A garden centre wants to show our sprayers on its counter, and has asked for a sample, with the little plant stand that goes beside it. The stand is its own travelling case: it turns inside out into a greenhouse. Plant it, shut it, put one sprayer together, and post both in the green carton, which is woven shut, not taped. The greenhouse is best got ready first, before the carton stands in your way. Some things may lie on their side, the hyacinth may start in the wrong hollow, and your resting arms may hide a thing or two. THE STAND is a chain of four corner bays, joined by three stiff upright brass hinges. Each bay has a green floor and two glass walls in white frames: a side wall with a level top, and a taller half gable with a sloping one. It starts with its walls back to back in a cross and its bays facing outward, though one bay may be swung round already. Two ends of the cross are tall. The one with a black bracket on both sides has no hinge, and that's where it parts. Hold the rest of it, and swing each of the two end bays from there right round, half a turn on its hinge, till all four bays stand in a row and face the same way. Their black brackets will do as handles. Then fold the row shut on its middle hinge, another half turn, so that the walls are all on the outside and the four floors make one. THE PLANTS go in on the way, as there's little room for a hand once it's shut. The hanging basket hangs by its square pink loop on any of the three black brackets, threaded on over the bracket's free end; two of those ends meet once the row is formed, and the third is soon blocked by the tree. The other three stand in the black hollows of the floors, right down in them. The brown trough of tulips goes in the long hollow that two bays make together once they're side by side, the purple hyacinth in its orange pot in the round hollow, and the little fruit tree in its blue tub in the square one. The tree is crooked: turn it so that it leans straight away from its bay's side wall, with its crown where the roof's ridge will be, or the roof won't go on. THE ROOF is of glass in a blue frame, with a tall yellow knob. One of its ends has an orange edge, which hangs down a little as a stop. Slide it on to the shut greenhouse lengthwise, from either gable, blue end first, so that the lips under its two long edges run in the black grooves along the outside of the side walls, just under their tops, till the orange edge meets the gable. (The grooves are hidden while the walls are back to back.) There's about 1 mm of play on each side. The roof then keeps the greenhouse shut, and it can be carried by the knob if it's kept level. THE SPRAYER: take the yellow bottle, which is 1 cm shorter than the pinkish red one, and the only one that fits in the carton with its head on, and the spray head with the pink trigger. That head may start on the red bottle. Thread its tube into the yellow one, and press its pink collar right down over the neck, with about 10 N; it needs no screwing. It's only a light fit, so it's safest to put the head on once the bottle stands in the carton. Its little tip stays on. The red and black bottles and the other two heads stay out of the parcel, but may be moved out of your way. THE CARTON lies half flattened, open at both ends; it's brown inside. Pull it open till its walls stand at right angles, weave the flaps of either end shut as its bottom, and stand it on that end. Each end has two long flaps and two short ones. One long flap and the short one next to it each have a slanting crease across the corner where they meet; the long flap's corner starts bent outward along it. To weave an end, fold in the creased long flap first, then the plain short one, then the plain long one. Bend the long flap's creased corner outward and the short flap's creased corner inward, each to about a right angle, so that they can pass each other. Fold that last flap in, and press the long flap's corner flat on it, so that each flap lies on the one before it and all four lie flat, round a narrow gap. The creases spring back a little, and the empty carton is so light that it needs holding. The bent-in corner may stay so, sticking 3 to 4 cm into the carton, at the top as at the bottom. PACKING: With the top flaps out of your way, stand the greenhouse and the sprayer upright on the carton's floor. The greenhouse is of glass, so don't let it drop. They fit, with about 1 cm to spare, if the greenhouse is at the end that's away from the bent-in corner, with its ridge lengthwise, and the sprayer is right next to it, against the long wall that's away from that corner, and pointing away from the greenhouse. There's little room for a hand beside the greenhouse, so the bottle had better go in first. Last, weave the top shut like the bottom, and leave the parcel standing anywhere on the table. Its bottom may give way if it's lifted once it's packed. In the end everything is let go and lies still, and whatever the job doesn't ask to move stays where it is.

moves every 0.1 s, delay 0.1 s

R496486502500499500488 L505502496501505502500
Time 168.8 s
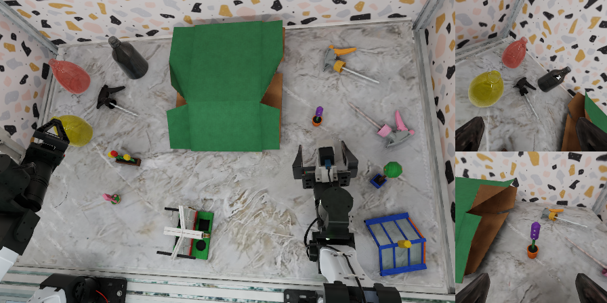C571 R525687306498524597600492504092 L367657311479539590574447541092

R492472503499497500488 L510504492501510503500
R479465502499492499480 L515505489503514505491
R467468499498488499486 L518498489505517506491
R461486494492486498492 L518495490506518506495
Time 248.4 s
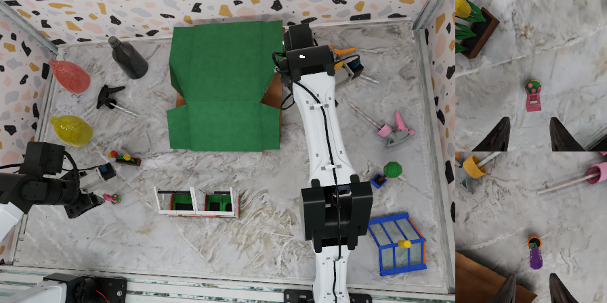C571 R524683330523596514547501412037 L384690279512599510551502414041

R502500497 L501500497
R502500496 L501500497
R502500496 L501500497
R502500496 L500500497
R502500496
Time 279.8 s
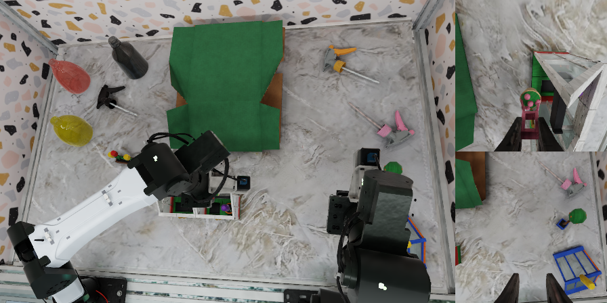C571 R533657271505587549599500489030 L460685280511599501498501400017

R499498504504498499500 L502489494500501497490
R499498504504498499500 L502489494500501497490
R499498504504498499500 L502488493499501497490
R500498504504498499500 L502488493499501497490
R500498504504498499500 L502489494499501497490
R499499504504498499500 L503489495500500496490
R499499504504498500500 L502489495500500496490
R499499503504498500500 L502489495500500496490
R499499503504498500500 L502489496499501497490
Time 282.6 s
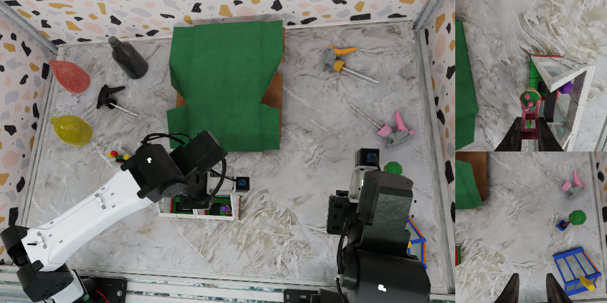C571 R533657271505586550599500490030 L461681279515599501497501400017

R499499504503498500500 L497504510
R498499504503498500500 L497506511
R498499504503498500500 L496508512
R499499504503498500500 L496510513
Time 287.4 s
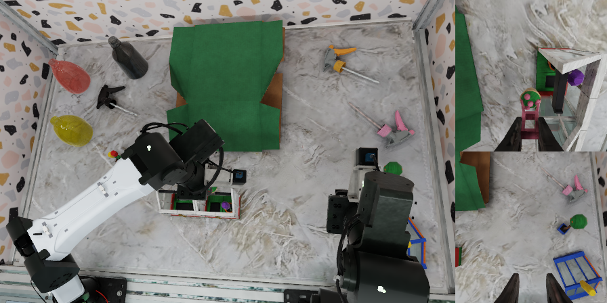C571 R533657272504585553600500492030 L458683283512599499495499400017

L501493488
L500490488
L500488489503500498490
L501485489503499497490
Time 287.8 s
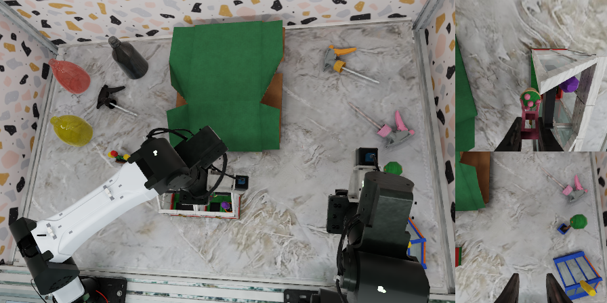C571 R533657272504585553600500492030 L458686280511599497493498400017

L501485492503499497490
L502485494503499497490
L502486496503499497490
L502486496503499498490
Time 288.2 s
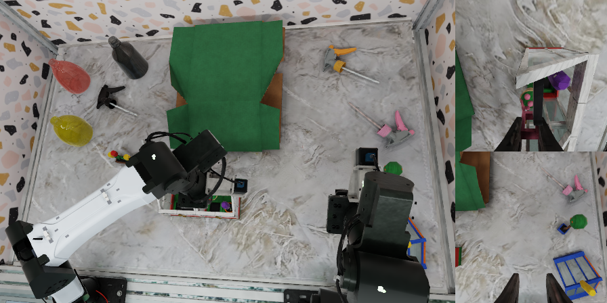C571 R533657272504585553600500492030 L458685279511599497493498400017

L502486495503499498490
L502485496503499498490
L502486496503499497490
L502485496503499497490
L502486496503499497490
L501485496503499497490
L501485496503500497490
L501485496503500498490
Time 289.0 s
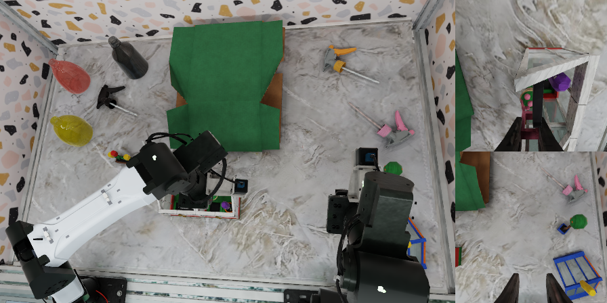C571 R533657272504585553600500492030 L458686279511599498494498400017

L502485496503500498490
L502486496502500498490
L502485496503500497490
L503485497503500497490
L503485497503500497490
L502486496502500497490
L502485496503500497490
L502486496503500497490
L502486496502500497490
L502486496502500497490
L502485496502500497490
L502485496502500497490
L502485496502500497490
L502485496503500497490
L502485496503500497490
L502487497502500497490
L501490497
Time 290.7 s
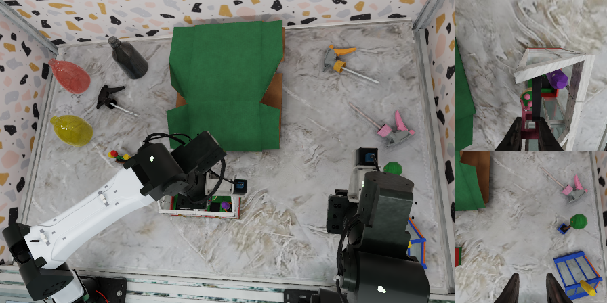C571 R533657272504585552600500492030 L458684279512599499494500400017

L501492497
L501492497
L501492497
L501492497
L501492497
L501492497
L501493497
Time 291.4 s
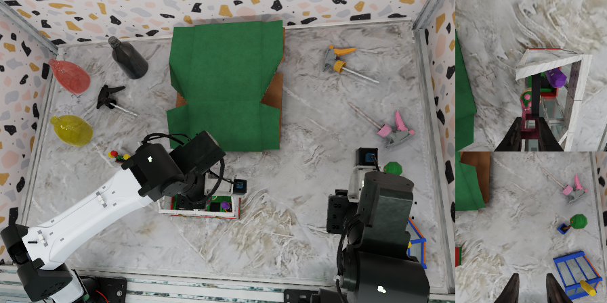C571 R533657272504585552600500492030 L458683278512599499494500400017

L501496498
hold
L500502499
L500502499
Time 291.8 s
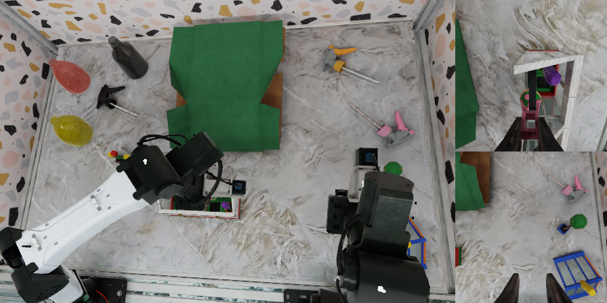C571 R533657272504585552600500492030 L459681278514599500494501400017

L500502500
L500502499
L500502499
L502502499
L504502499
L505502499
L507502500500499501490
L506502501
L505503502
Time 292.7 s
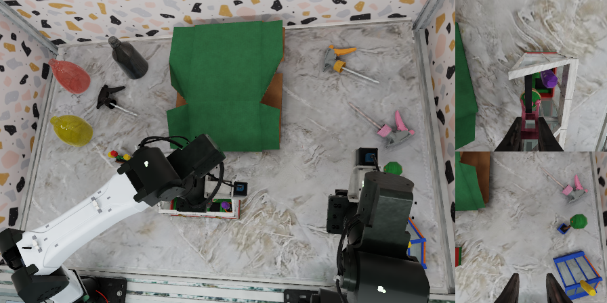C571 R533657272504585552600500492030 L460680277515599501494502400017

L502506502
L501507503
L501506503
L501506503
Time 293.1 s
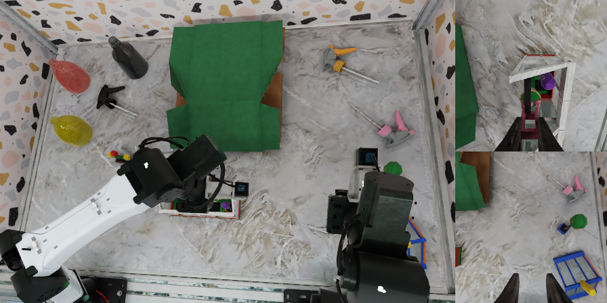C571 R533657272504585552600500492030 L461680277515599501494502400017

L500507503
L500509502
L500509502
L500509502
L500509502
L500509502
L500509502
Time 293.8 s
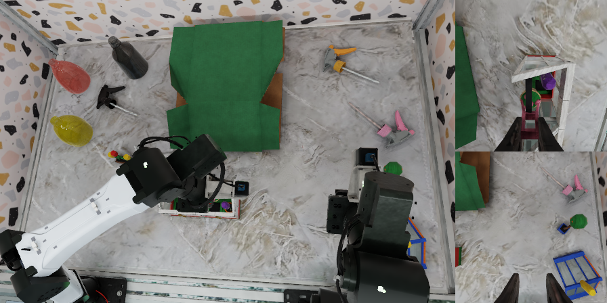C571 R533657272504585552600500492030 L461680277515599501494502400017

L500506502
L499503501
hold
hold
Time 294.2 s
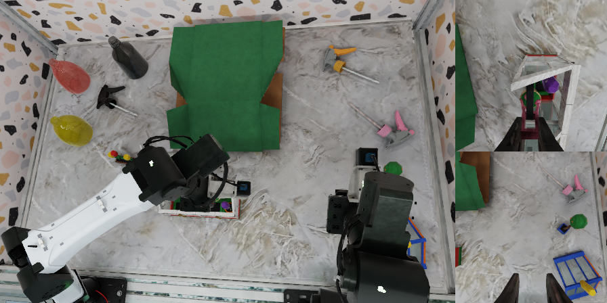C571 R533657272504585552600500492030 L461682277513599500494501400017

L501500501
L502500501
L503500500
L503501500
L503502499
L503502500
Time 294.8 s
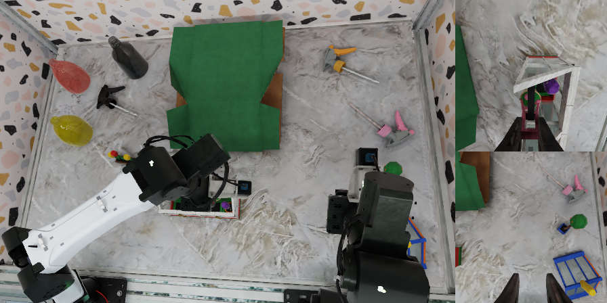C571 R533657272504585552600500492030 L462681277514599501495502400017

L503502500
L503501500
L503501499
L503501499
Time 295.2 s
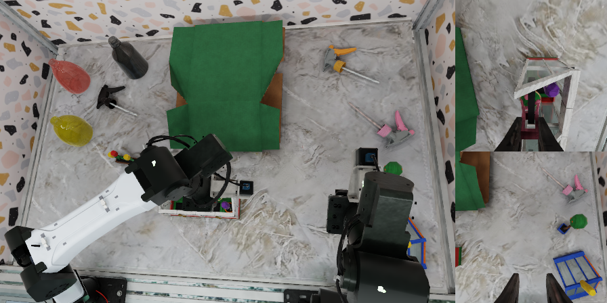C571 R533657272504585552600500492030 L463681277514599501495502400017

L504502499
L504502500
L504502500
L504502500
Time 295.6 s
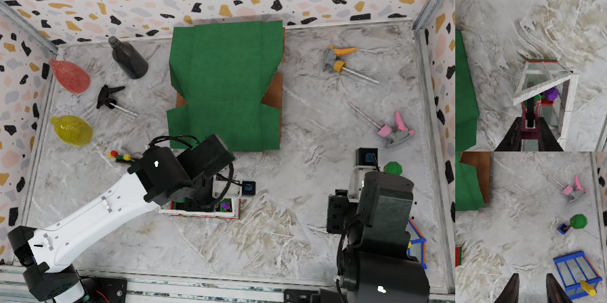C571 R533657272504585552600500492030 L464681277514599501494502400017

L504501500
L505501500
L504502500
L504502499
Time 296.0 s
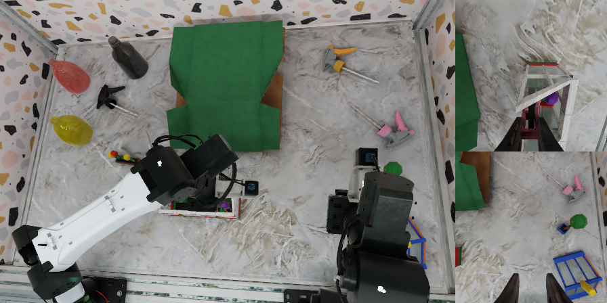C571 R533657272504585552600500492030 L465681277514599501494502400017

L503502499
L502501499
hold
hold
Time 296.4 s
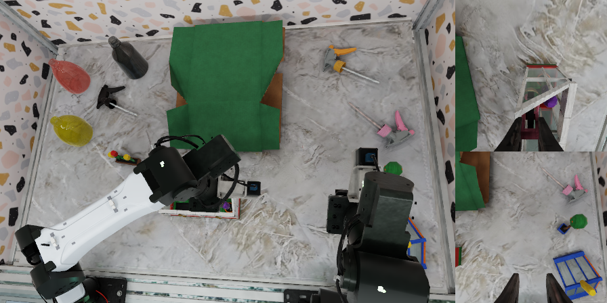C571 R533657272504585552600500492030 L466681277513599501495501400017

hold
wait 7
R505504503499496499500 L500500500500501500516
R510508506497492498500 L500500500499500500516
R516514511494485498510 L498490500499500500513
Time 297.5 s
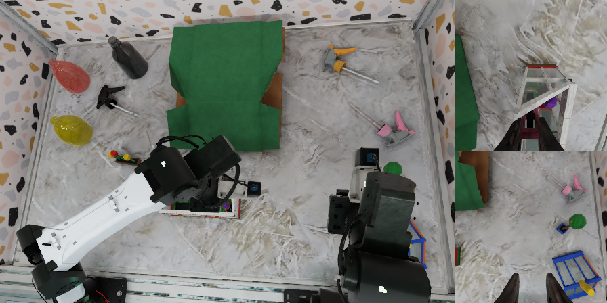C571 R534657272505585552600500492030 L466682277513599501494501400024

R517518516493479497510 L496480501
R518520520493474497511 L493468501
R518515521495472497506 L489461500
R518509522498471497509 L477471507498493501500
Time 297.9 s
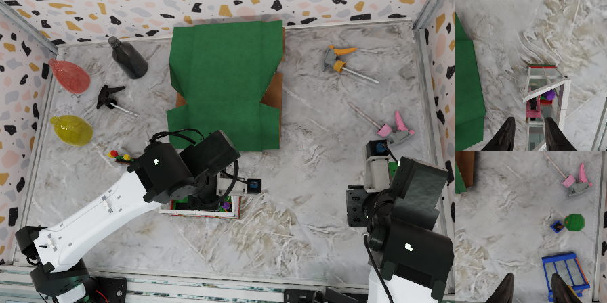C571 R543667275498592539600499508044 L467672278516599503495504400031

R518507523499471497506 L465483516497486502500
R510504517500476498500 L466496516497486503500
R510506516499477498506 L465497520499483501500
R512507516498477498506 L465496521500481499500
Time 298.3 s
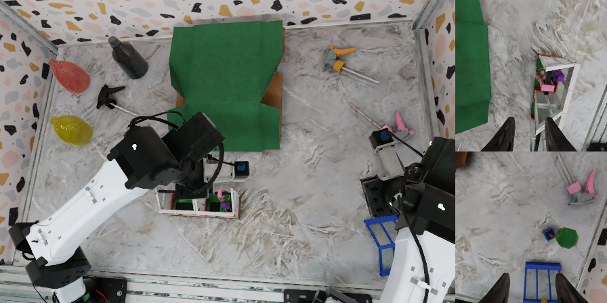C571 R550670279493594534595497530052 L459670284512599502507501400031

R511506514498481499500 L472492516502484498500
R512510512496481499500 L470489522504482496500
R513511511495479499500 L468489524505480495500
R510508510496482500500 L473490519505483495500
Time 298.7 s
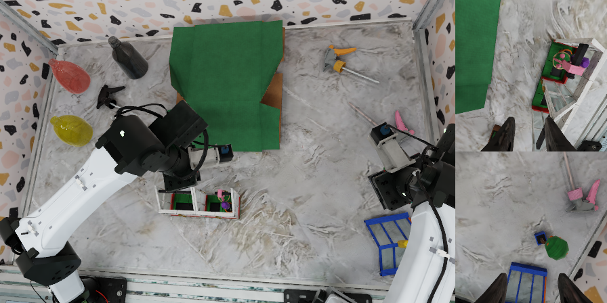C571 R556674284490595528589496546055 L450672289510599502524499403031

R512511510495482500500 L469492522506481495500
R513512509494481500500 L468493522506479495500
R511509508495484500500 L474492517505483496500
R509510505495486500500 L469492520506481496504
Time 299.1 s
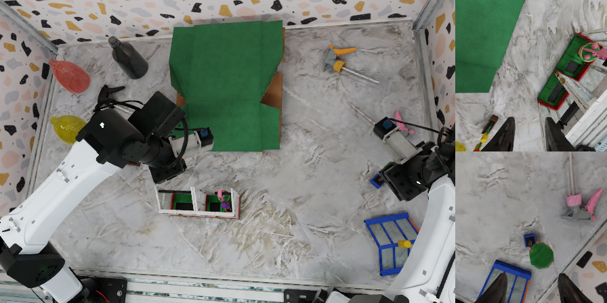C571 R562678288487597523581497559055 L441673295510599505542500409031

R506508502494487500500 L466494519506480496500
R505505501495489500500 L470494513506483496500
R502504499496493501500 L466494515506481496500
R499503496497496501500 L465495515507479495500
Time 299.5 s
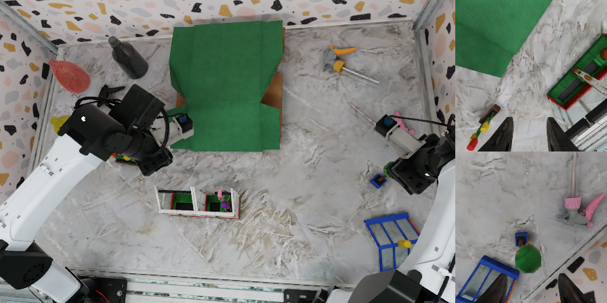C571 R564679290487597519574497567055 L432675300510599509558501418034

R497501496497497502500 L471495512506483496500
R497501496497498502500 L466496513507481496500
R497501496497499502500 L464496513507479496500
R497501497497499502500 L471496509506483497500
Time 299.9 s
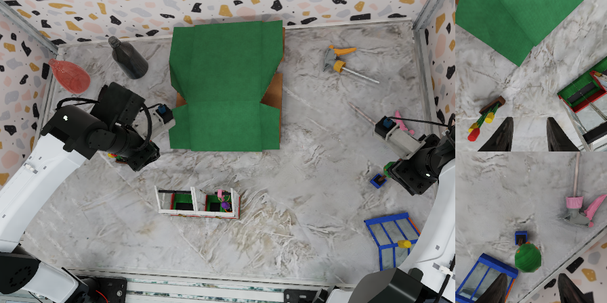C571 R564679289487597518574497568055 L423676302509599511570501429034

R497501497498499502500 L466496510507481497500
R497501497498499502500 L464498508508480496500
R497501497498499502500 L470498505507483497500
R497501497498499502500 L465497506507481497500
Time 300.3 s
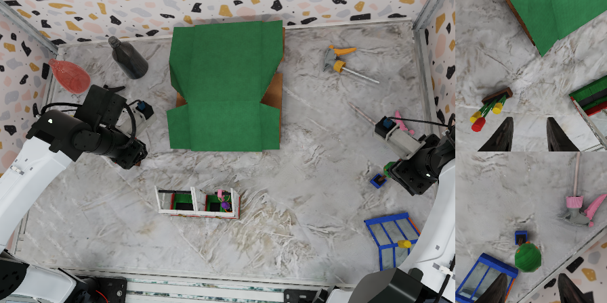C571 R564679289487597518573497568055 L413679304508599514582502443034

R497501497498499503500 L466498507508481497500
R497501497498499503500 L471499503507483497500
R497501498498499502500 L471498502507484497500
R497501500 L476496503507486497500
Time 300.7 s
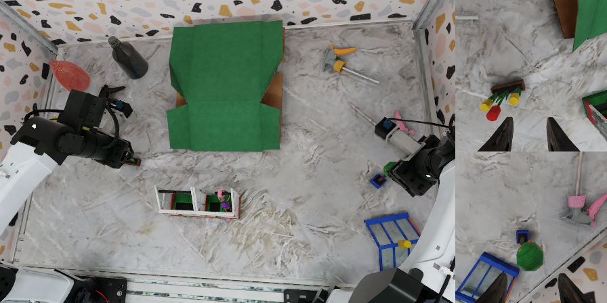C571 R564680288487598517573498568055 L403681305506598518592501460034

R497500501 L477497502507487498500
R497500501 L478497502506488498500
R497500501 L482497501506490499500
R497501501 L485496501506491499500
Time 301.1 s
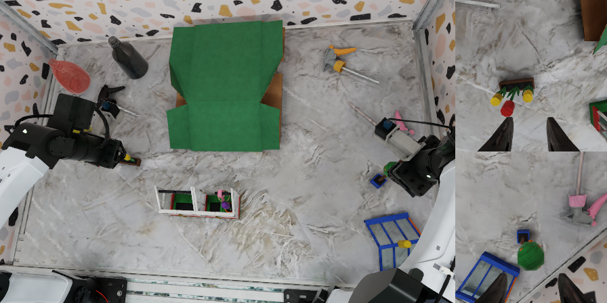C571 R564679288487598517573498568055 L397683305505598520596501471034

R497501501 L486495501506492499500
R497501501 L486495501506493499500
R498501501 L485495501506493499500
R498501501 L485495500505493499500
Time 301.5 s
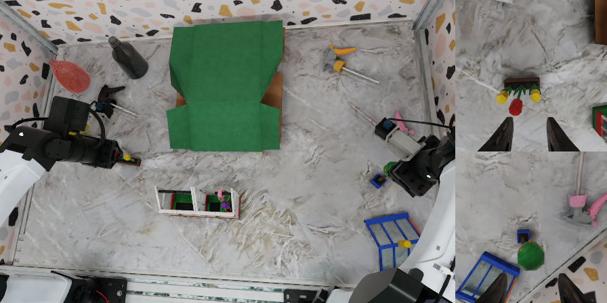C571 R564679288486598517573498568055 L394683304505598521597500477034

R498501501 L487495500505494499500
R498500501 L490494501505496500500
R497500501 L493494501505497500500
R498500501 L494493501505498500500
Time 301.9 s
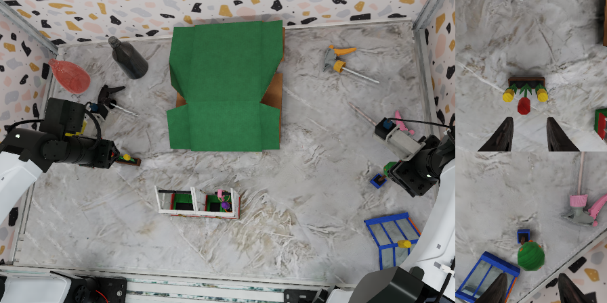C571 R564680288486598516573499568055 L393684305504598522598500480034

R498500501 L494494500505498500500
R498500501 L494494500505498500500
R498500501 L494493500504498500500
R498500501 L494493501504499500500
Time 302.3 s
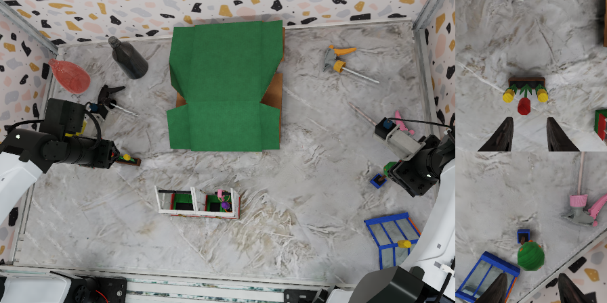C571 R564680288486598516573499568055 L393684304504597522598500481034

R498500501 L494493501504499500500
R498500501 L494493501504499500500
L494493501504499500500
L494493501504499500500
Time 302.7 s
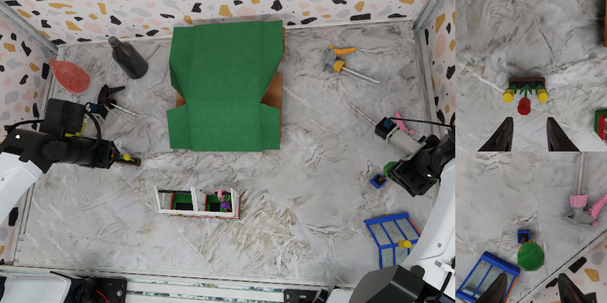C571 R564680288486598516573500568055 L392684305504597522598500481034

L495494501504499500500
L497496500503500500500
hold
hold
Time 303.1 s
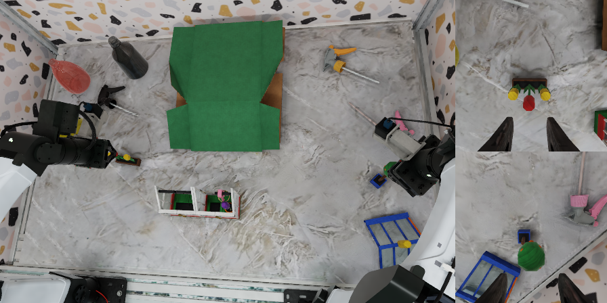C571 R564680288485598516573500568055 L391682305505597525598500482034

hold
hold
hold
hold
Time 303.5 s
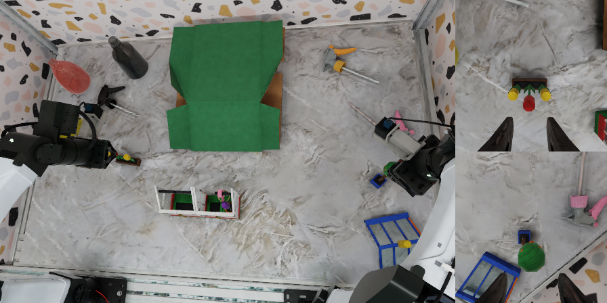C571 R564680288485598516573500568055 L391682305505597525598500482034

hold
hold
L500506502
L501511503
L501514504
